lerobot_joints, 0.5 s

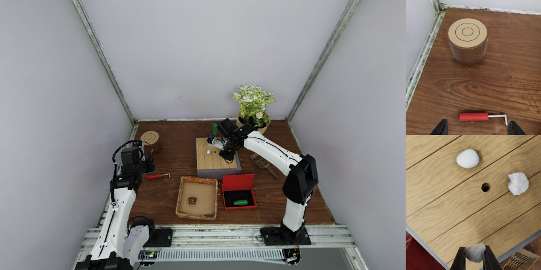R joints 37 109 100 -64 3 -25, 343 -52 165, 25 14 -96, 86 -48 15, 20. L joints 7 52 43 -31 0 -1, 297 339 203, 76 8 -64, 11 -99 0, 60. Camera -121 62 873, 65 0 -76, -1 -100 -1
{"right_j1.pos": 37.0, "right_j2.pos": 108.8, "right_j3.pos": 99.8, "right_j4.pos": -63.7, "right_j5.pos": 2.6, "right_j6.pos": -25.1, "right_grip.pos": 21, "left_j1.pos": 6.6, "left_j2.pos": 52.4, "left_j3.pos": 43.2, "left_j4.pos": -30.8, "left_j5.pos": 0.0, "left_j6.pos": -0.7, "left_grip.pos": 64}

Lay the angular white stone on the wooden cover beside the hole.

{"right_j1.pos": 36.8, "right_j2.pos": 117.1, "right_j3.pos": 105.8, "right_j4.pos": -63.7, "right_j5.pos": 0.5, "right_j6.pos": -20.8, "right_grip.pos": 8, "left_j1.pos": 6.6, "left_j2.pos": 52.4, "left_j3.pos": 43.2, "left_j4.pos": -30.8, "left_j5.pos": 0.0, "left_j6.pos": -0.7, "left_grip.pos": 65}
